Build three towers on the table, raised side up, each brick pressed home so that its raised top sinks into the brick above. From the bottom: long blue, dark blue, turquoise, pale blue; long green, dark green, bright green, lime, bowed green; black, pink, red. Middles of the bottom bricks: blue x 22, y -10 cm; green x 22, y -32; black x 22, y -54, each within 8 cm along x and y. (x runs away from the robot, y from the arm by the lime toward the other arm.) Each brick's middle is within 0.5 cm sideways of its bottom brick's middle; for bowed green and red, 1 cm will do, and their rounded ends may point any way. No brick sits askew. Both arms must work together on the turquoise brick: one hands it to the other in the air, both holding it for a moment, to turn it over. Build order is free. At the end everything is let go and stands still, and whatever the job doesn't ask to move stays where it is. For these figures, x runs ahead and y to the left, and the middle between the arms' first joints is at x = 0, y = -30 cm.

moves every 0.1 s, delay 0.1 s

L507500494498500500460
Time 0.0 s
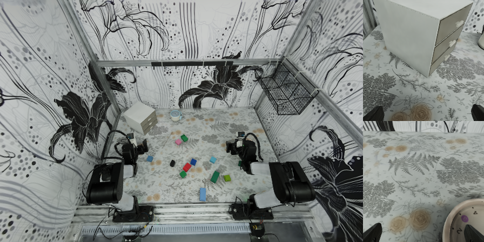C550 R583705380492548587600503508091 L429701380496537593599491508091

L515501489497500500460
L529501477493501501476
L539501469491501501500
L544504461486500501500
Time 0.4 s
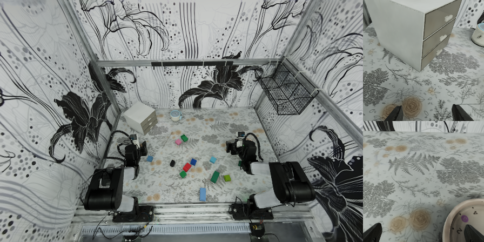C550 R583705380492548587600503508091 L438700375500540592600492504049

L544510456481498502500
L541518453475497503500
L538519452473496505500
L537514453472495506500
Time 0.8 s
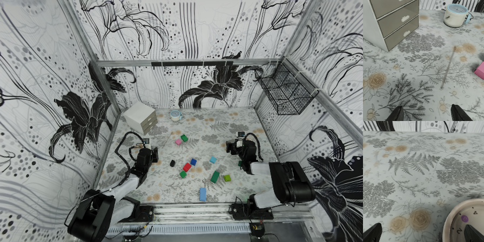C550 R583705380492548587600503508091 L458701363507555583600492497049

L538512451471495507500
L540511447469495507500
L541513444467495509500
L541513441466495509500
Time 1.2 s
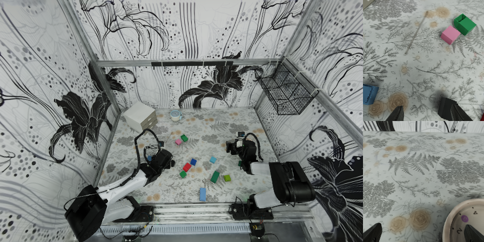C550 R583705380492548587600503508091 L479702348509576564600494493049

L542512440466496509500
L543510439467496509500
L546510438467497508500
L547508437468498508500
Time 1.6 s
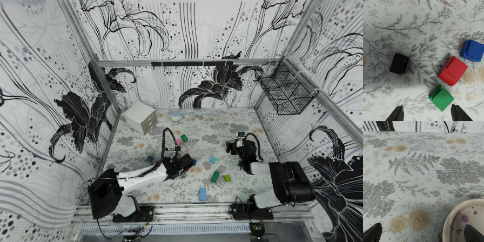C550 R583705380492548587600503508091 L499705332505592538600498491049

L548507437469499508500
L544507441473499507500
L541507444476499507500
L531509452481498507500
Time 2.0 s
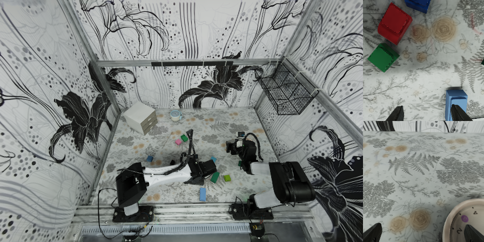C550 R583705380492548587600503508091 L520707316505599514599497489049

L525510459484498507500
L512514472489497507500
L503516482493497506500
L495511490496498506500
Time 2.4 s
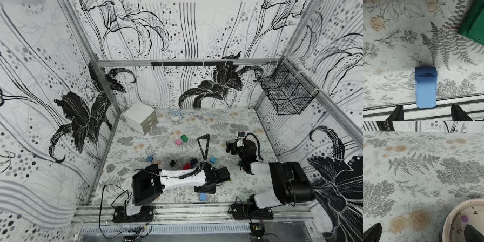C550 R583705380492548587600503508091 L528711307503600502599498489049

L494506494498498505500
L494504495498499504500
L494504496498499504500
L494504496498500505500
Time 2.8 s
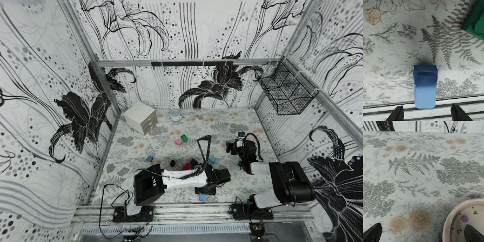C550 R583705380492548587600503508091 L528711306502600501600498490049

L494504496499500505500
L494504497499500505500
L494504497499500505500
L494504497499500505500
L494504497499500505500
L494504497499500504500
L494503497499500504500
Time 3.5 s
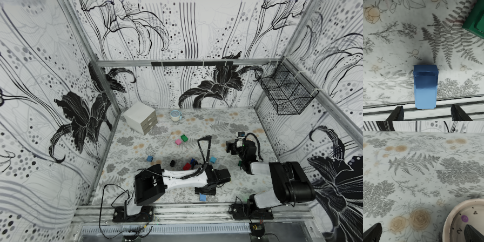C550 R583705380492548587600503508091 L528712306501600501600499490049

L496500498
L496499498
L497499498
L497499498
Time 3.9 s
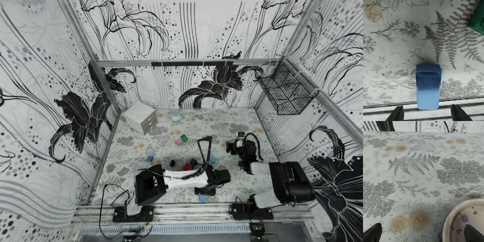C550 R583705380492548587600503508091 L527713306500600500600500490049

L498499499
L498499499
L498499499
L498500499
L498500499
L498500499
L498499499
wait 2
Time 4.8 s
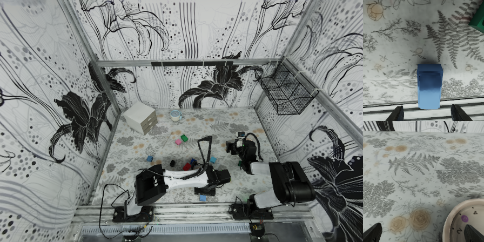C550 R583705380492548587600503508091 L527713305499600500599501490049

hold
hold
L501500498
L501500497
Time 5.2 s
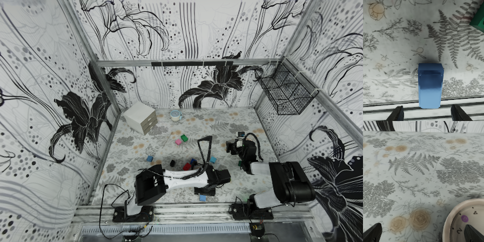C550 R583705380492548587600503508091 L527712305499600500600501490049

L502502497
L502504497500501500500
L502508497
L502512498
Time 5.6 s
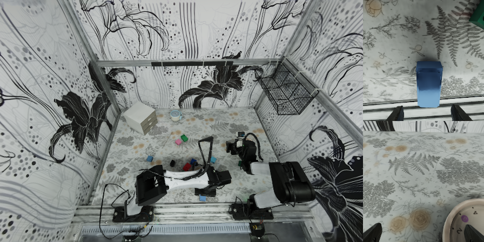C550 R583705380492548587600503508091 L527713304498600500599502490049

L502517499
L500522500
L498525500
L499524500
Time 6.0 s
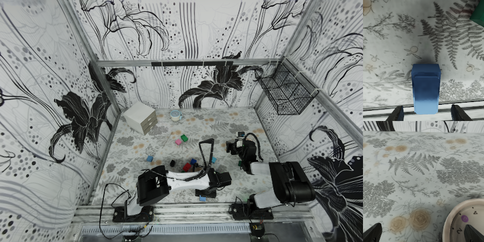C550 R583705380492548587600503508091 L528717304498600500599502489049

L500520500
L500517500
L499513500
L499509500
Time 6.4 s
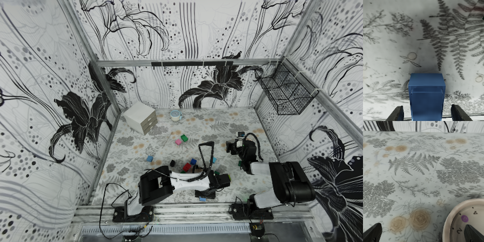C550 R583705380492548587600503508091 L528722304498600500599502489049

L498507500
L498506500
L497506500
L497506499
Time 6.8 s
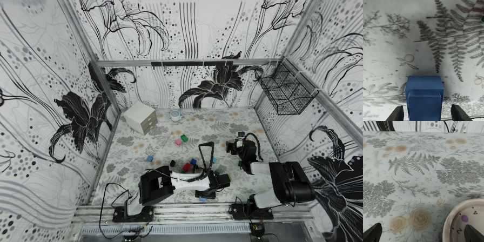C550 R583705380492548587600503508091 L529722304499600500599501489049

L497506499
L496506500
L496506500
L496506500
L496506500
L496506500
L497505500
L498503500
hold
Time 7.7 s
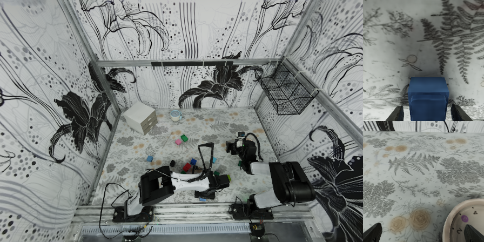C550 R583705380492548587600503508091 L528723304498600500599502489049

hold
hold
hold
L500500500500500500460
L500500500500500500460
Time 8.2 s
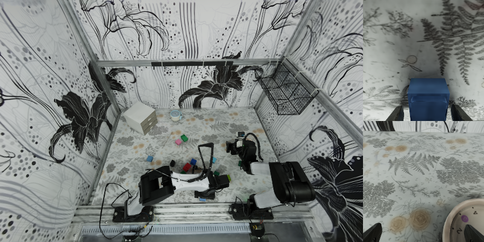C550 R583705380492548587600503508091 L528723304499600500599501489030

L500500500500500500471
L500500500500500500470
L500500500500500500470
hold
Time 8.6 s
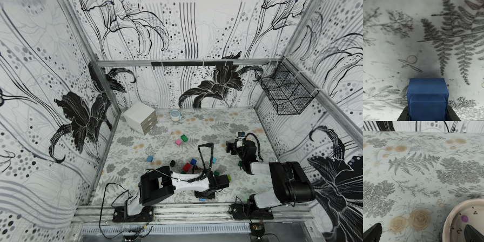C550 R583705380492548587600503508091 L528723304499600500599501489030

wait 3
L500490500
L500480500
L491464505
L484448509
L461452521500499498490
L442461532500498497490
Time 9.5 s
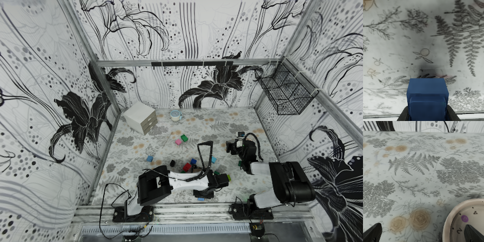C550 R583705380492548587600503508091 L524716305497600499599503490000

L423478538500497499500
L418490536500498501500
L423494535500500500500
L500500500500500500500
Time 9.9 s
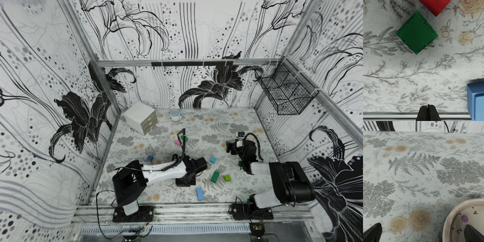C550 R583705380492548587600503508091 L496712317496600497600504500000

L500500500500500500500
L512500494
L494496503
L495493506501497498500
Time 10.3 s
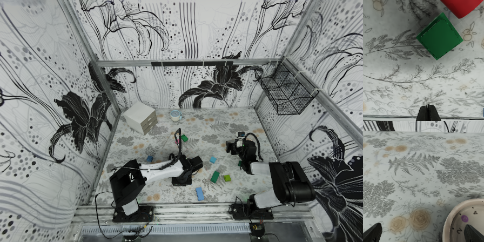C550 R583705380492548587600503508091 L496714317494600496600506499000

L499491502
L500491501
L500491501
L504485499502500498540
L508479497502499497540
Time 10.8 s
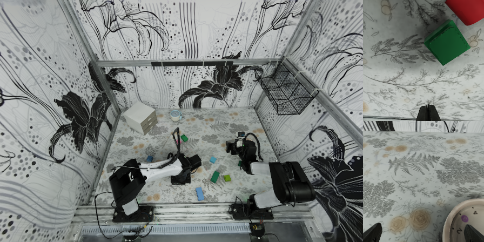C550 R583705380492548587600503508091 L496714317494600496600506500014

L526478490502495497533
L544478485504491495509
L557483479504486495505
L558490476503481496500
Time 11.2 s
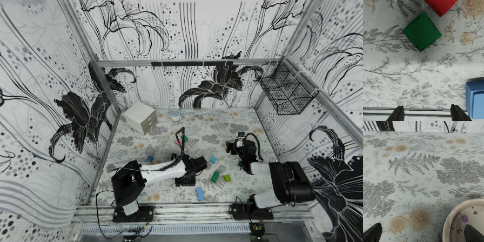C550 R583705380492548587600503508091 L508709313498600499600502503048

L548498480502481498500
L539502485502482498500
L523506493502487499500
L513509499502491499500
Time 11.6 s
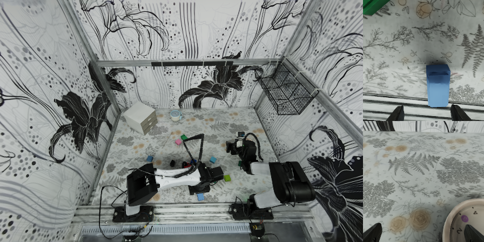C550 R583705380492548587600503508091 L521712306498600499598502517048

L508504503502495498500
L506500504502497498500
L503499503502498498500
L502499503
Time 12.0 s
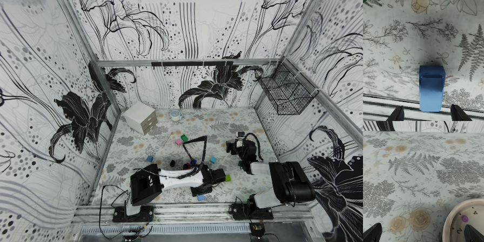C550 R583705380492548587600503508091 L522713306499600500598501521048

L501499503
L500498502
L500498502
L500498502
